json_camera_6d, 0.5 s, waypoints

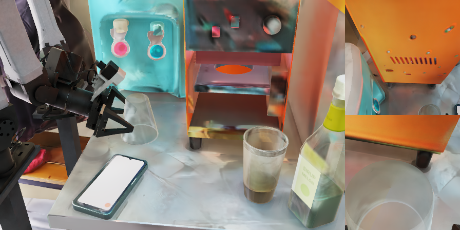R -100 6 866, 94 31 17, 1 45 -89, 92. L -137 -365 780, 86 49 14, -16 52 -84, 92. Camera 499, -2 -86 -51
{"right": {"position": [-0.100, 0.006, 0.866], "rotation": [0.351, -0.836, -0.421, 0.011, 0.453, -0.891], "gripper": 0.092}, "left": {"position": [-0.137, -0.365, 0.780], "rotation": [0.482, -0.704, -0.521, -0.157, 0.516, -0.842], "gripper": 0.092}}

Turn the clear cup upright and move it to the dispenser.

{"right": {"position": [-0.094, -0.009, 0.875], "rotation": [0.338, -0.824, -0.454, 0.044, 0.495, -0.868], "gripper": 0.092}, "left": {"position": [-0.137, -0.365, 0.780], "rotation": [0.482, -0.704, -0.521, -0.157, 0.516, -0.842], "gripper": 0.092}}
